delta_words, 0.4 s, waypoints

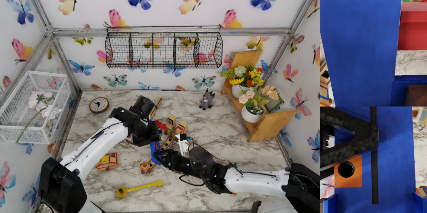R -4 698 333, -86 28 42, 37 92 15, 63. L -24 684 401, 39 90 19, 91 -41 8, 42. Camera 867, 0 76 65, 100 0 0

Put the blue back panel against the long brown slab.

R close 17 L left 2 down 2 near 5 tipnear 1 tipleft 1
